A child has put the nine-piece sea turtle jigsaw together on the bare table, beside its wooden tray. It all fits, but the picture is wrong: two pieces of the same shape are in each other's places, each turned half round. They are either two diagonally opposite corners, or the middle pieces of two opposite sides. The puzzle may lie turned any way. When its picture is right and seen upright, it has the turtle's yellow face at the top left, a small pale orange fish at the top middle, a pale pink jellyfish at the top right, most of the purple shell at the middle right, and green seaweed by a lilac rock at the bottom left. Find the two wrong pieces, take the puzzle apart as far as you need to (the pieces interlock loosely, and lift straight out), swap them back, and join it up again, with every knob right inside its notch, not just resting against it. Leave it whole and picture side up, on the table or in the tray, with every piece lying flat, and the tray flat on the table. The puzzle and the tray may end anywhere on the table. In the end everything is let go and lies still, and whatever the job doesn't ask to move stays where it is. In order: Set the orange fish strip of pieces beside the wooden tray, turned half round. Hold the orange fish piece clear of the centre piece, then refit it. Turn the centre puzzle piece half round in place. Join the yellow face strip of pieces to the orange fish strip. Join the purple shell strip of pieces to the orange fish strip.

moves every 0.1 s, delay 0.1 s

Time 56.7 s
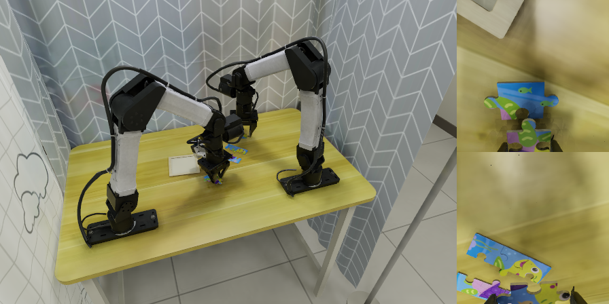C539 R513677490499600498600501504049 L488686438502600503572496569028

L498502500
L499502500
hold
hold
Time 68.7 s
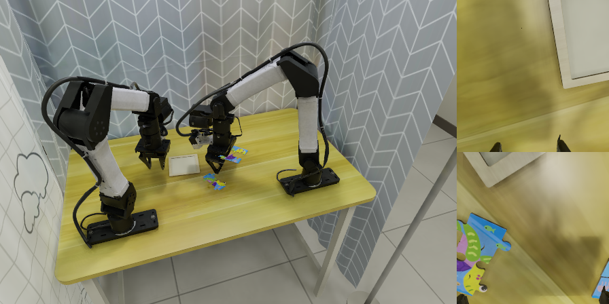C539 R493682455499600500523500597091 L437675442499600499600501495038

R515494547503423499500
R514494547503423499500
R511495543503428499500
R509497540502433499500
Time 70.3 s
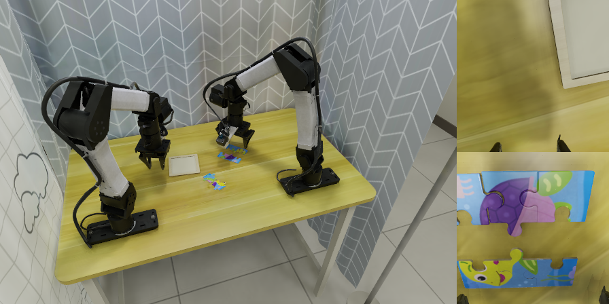C539 R507686488501600504412499547091 L437675442499600499600501495038

R504506493
R503504494
R501502496
R499501497
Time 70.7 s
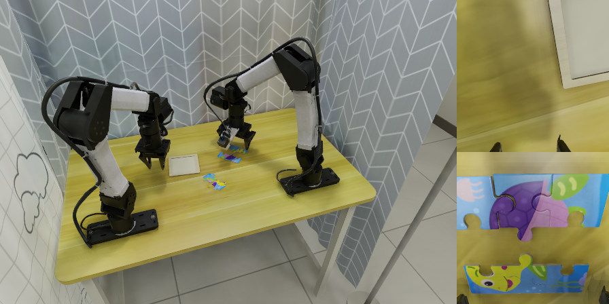C539 R508688487502600503411500546091 L437675442499600499600501495038

R499500498
hold
hold
hold
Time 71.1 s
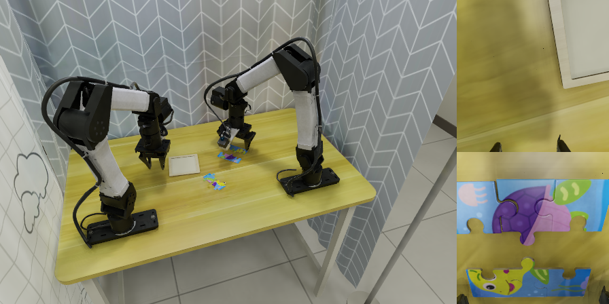C539 R508688486501600502411500546091 L437675442499600499600501495038

hold
hold
R501502500
R502505499
R503504499
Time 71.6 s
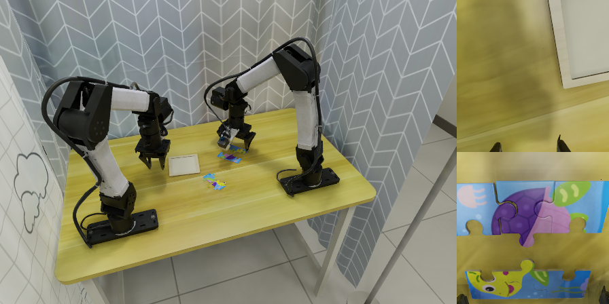C539 R508689486501600502411500546091 L437675442499600499600501495038

R502502499
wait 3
R500500501
R501500502
R502503501500501499500
R502506500499501498500
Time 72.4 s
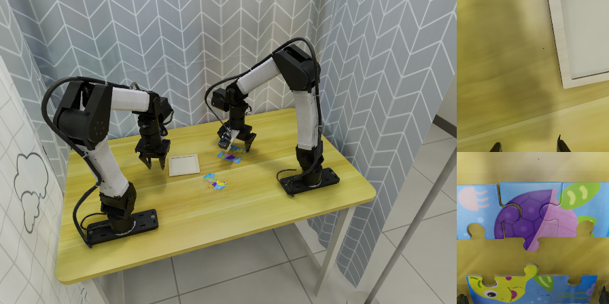C539 R508689486501600502411500546091 L437675442499600499600501495038

R502506499
R502505499
R501501499
hold
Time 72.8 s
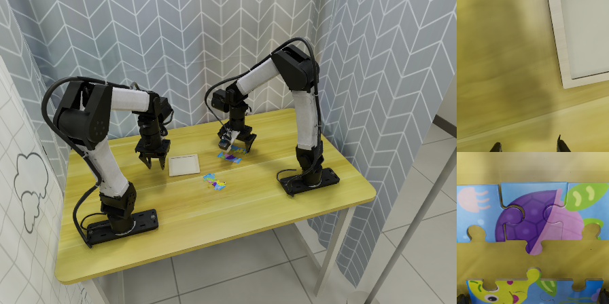C539 R509690486502600501411501546091 L437675442499600499600501495038

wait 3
R502503499
R503504498
R503503498
R502502499
R502502499500500500495
R502502499500500500495
R503502498500500499495
R503502498499500499495
R503502498499500499495
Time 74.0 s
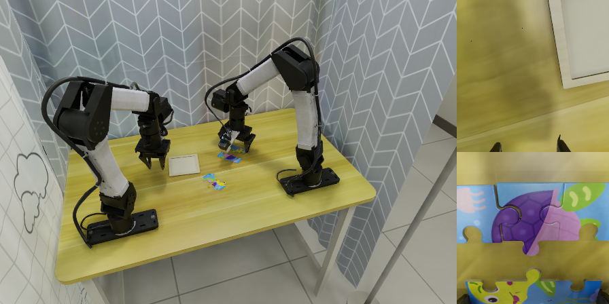C539 R508691486501600502411500546086 L437675442499600499600501495038

R503502498500500499495
R503502498500501499509
R503502498
R503501499
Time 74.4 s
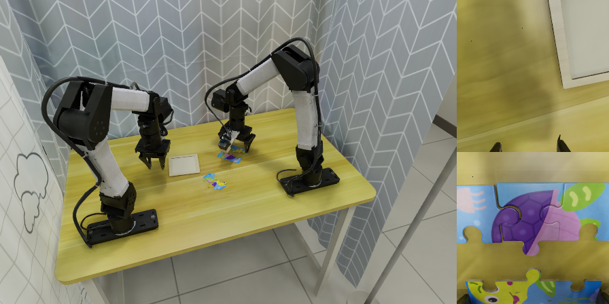C539 R508691486501600502411500546085 L437675442499600499600501495038

R502500499
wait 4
R499496501501500501500
R497491502502500503500
R496488503503500504500
R494484505503500505500
R491479507504500506500
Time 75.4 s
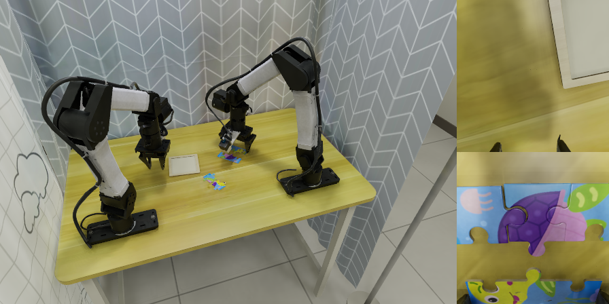C539 R509690486501600502411501546085 L437675442499600499600501495038

R489475508505500506500
R485469499504502506500
R481465491503504506500
R471467476503509507500
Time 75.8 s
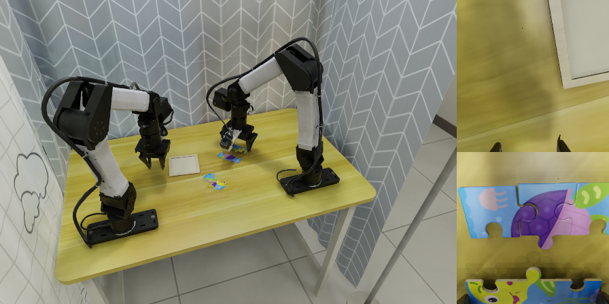C539 R510688484502600501412502548085 L437675442499600499600501495038

R462472463503513507500
R460477451502517506500
R461480447501521506500
R462481451501522507500
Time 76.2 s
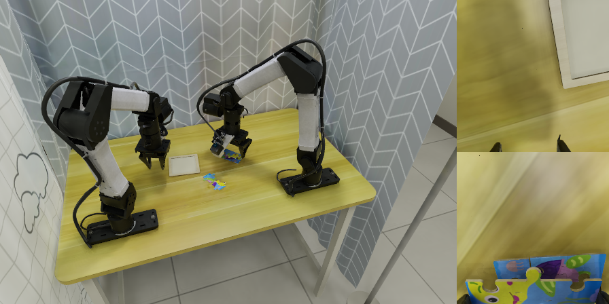C539 R503685468503600500416503554085 L437675442499600499600501495038

R464483455500522507500
R470490462500518506500
R476498467500515504500
R482505476500511503500
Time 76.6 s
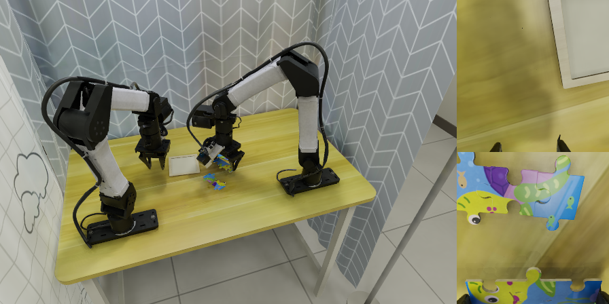C539 R497684453502600500426502567085 L437675442499600499600501495038

R486508483500507503500
R489505491500504503500
R493504494
R493502495
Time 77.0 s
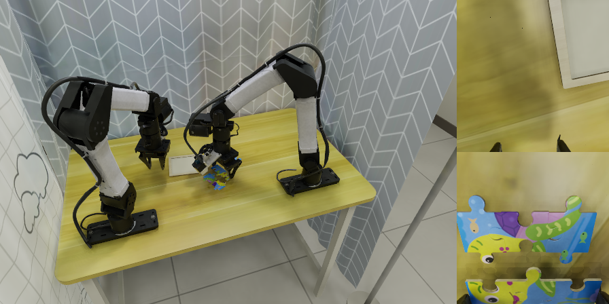C539 R495687448502600500431501573085 L437675442499600499600501495038

R493502495
R492500495
R491499496
R491498497
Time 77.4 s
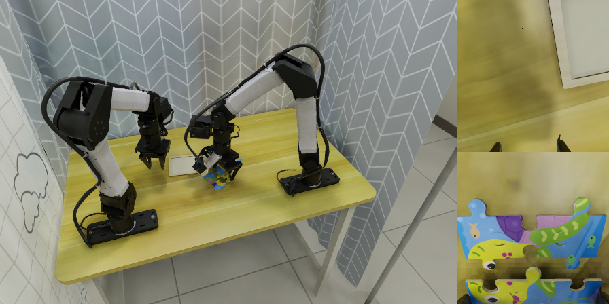C539 R496688447503600500432502573085 L437675442499600499600501495038

R491498497
R491497497
R491497498
R492497498
R492497499
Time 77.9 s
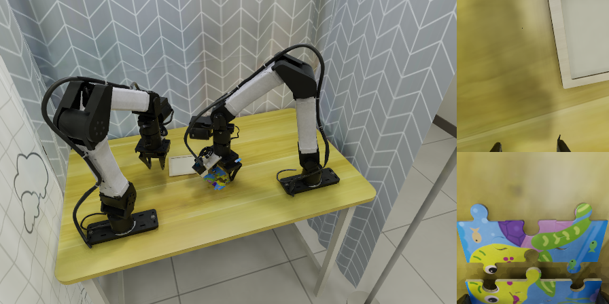C539 R495688447502600500432501573085 L437675442499600499600501495038

R493497500
R493496500
R494496500
R496497500
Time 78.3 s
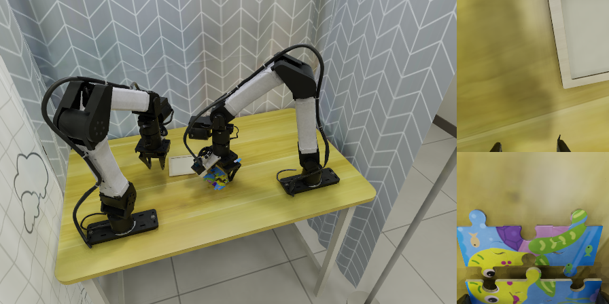C539 R494688447501600500432501573085 L437675442499600499600501495038

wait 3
R501502499
R502505497
R503506496
R505506497
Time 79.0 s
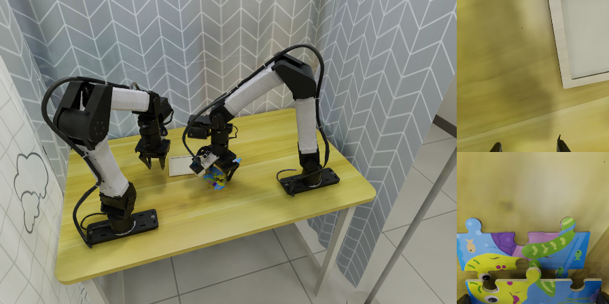C539 R492688446499600500431499572085 L437675442499600499600501495038

R508506498
R508506499
R508507499500501497500
R508507499
R508506499
R508505500
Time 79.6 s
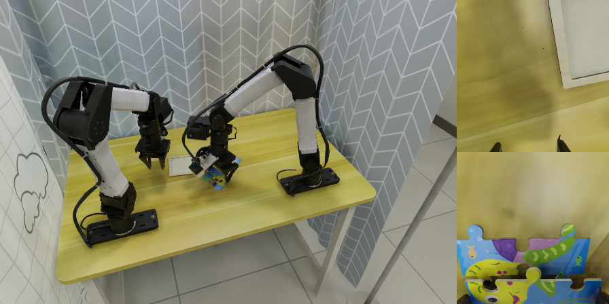C539 R492688446499600500431499573085 L437675442499600499600501495038

R506504500
R504502500
R502501500
hold
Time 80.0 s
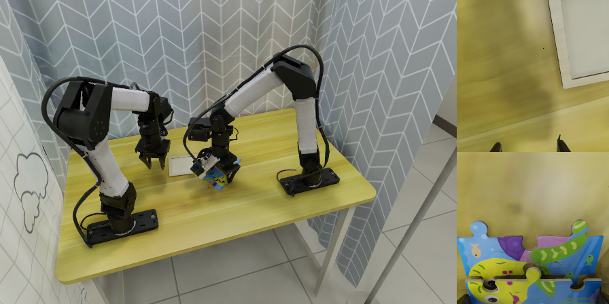C539 R494689445500600500432500573085 L437675442499600499600501495038

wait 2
R502503500500500499500
R503506500499500498500
R503507500499500497500
R501504500
R499501500
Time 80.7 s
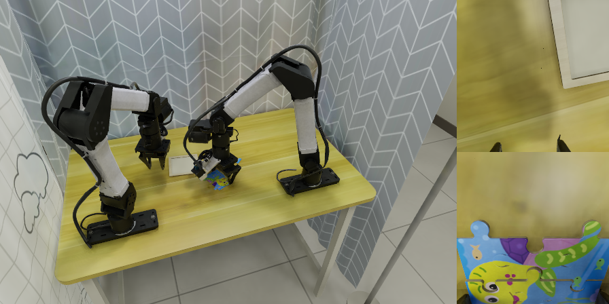C539 R495690445502600500432501573085 L437675442499600499600501495038

hold
hold
hold
hold
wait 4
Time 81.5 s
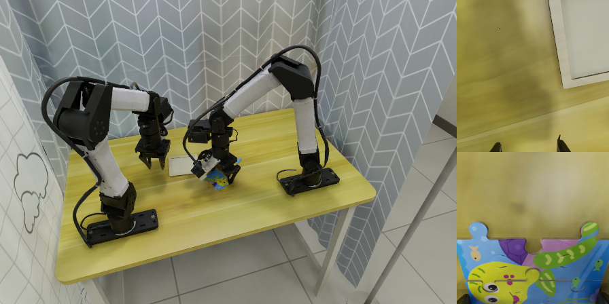C539 R494690445503600500432502573085 L437675442499600499600501495038

hold
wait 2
R501500500500500500514
R501499500500500501507
R499496500
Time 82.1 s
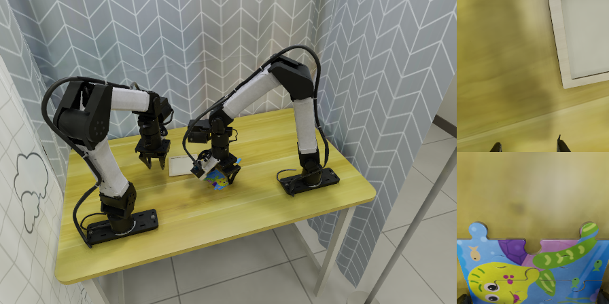C539 R494690445503600500432502573089 L437675442499600499600501495038

R497492500500500503500
R496488500500500505500
R494485500500500506500
R493480501501500507500
R491476501501500508500
R498469507500505508500
R507463513500509507500
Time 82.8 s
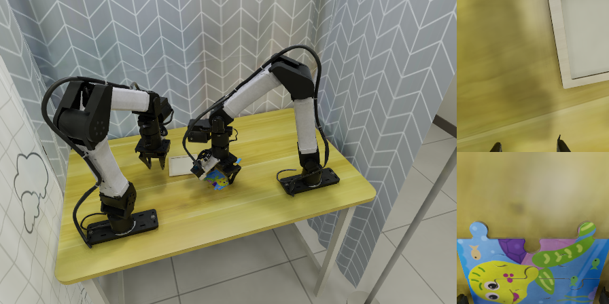C539 R494690445502600500432501573091 L437675442499600499600501495038

R523465524500519507500
R537472535500527506500
R554482541499533503500 L511500506501503500540
R561488542498535502500 L522499512501505499540
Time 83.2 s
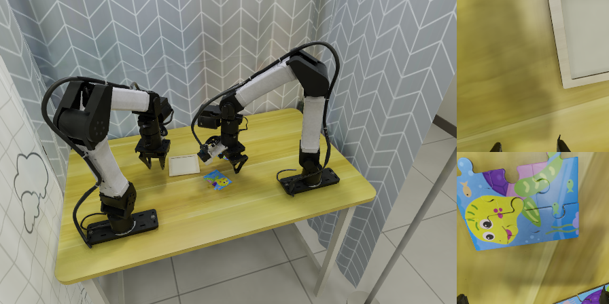C539 R500682452499600500443500582091 L437675442499600499600501495038

R563489542499536502500 L539499522501508499533
R562489541499536502500 L551498530502510498515
R561490541500535501500 L559499534502511498507
R561492540500534501500 L561498535502511497500
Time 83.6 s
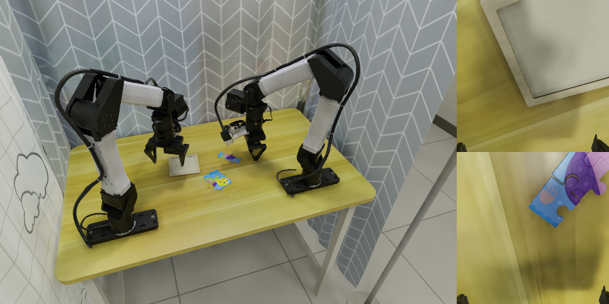C539 R524680469501600497487503599091 L449675450499600500599501484091

R560493538501532501500 L561499533502510497500
R558493537502529500500 L560499531502510497500
R552493532502524500500 L559500529501511497500
R546492529502521500500 L558501528501511497500
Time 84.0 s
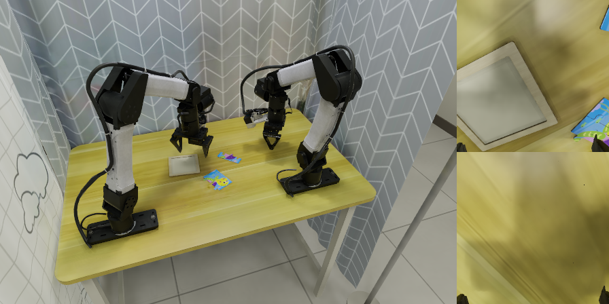C539 R544679483501600495529504596091 L469674463502600504596499472091

R537492526503516499500 L552502524500511498500
R530491525504513499500 L548502521500511498500
R519491517504507499500 L543504517500511499500
R510491511504502499500 L540507515500510499500
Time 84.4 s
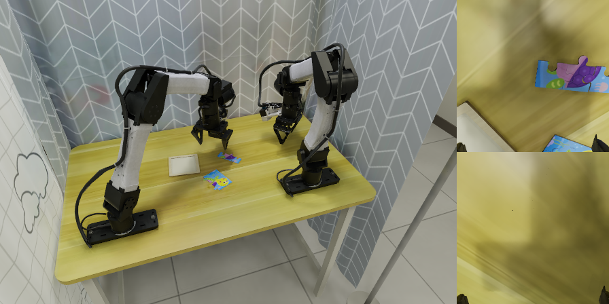C539 R555679490501600493549506587091 L485673472504600506593498463091

R504491508504499500500 L534518506498509500500
R503491507504499500500 L529528500497507501500
R504491506504499500500 L520530494496505502500
R503492506504499500500 L515528491496504502500
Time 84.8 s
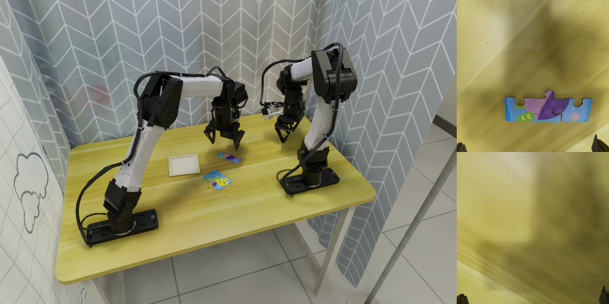C539 R557679491501600494550505587091 L495678475504600505590499457091

R503492505504499500500 L511518494498502501500
R502493504503500500500 L509513497
R501495502 L508511497
R500497502 L507512496
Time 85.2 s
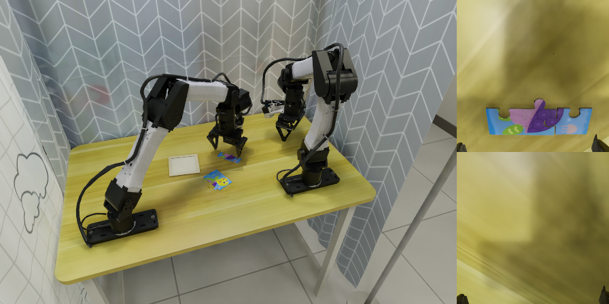C539 R557678492500600495549504587091 L497682474502600503589499455091

L506512496
L504512495
L503512495
L503511495
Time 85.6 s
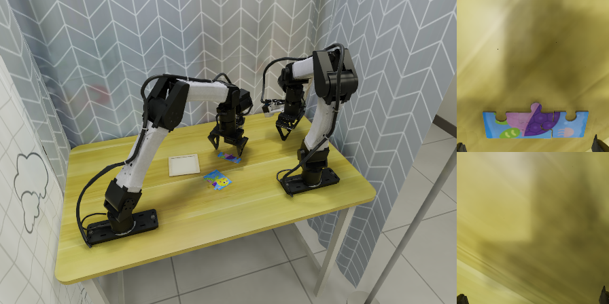C539 R557677492500600496549503587091 L498683474503600504589499455091

L503511495
L503511495
L502510495
L501507496
L500504497
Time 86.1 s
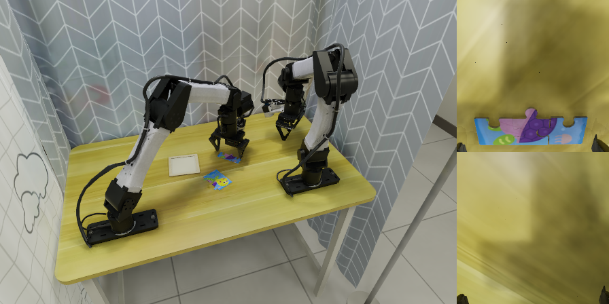C539 R557677492500600496549503587091 L498685474502600503589499455091

L500502498
hold
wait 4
L500503500
L500506499
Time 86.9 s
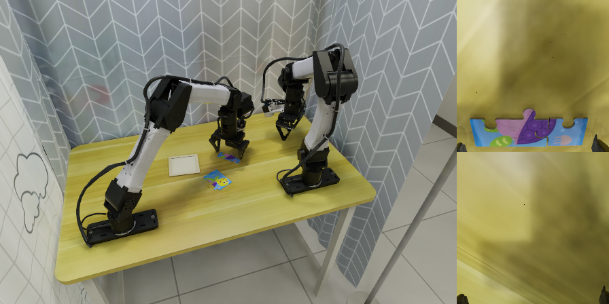C539 R557677492500600496549503587091 L498685473502600502589499455091

L500506499
L499503499
hold
hold
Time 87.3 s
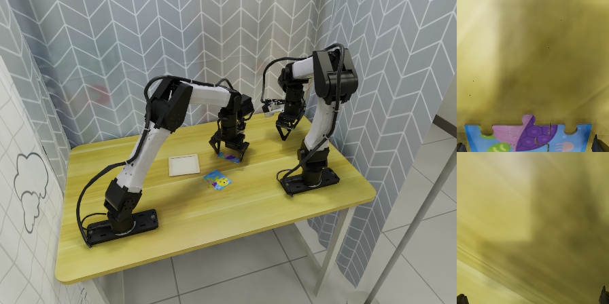C539 R557677492500600496549503587091 L498687473502600502589499455091

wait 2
L500502500499500500500
L499505500499501501500
L499507499498501501500
L499506500
L500502500
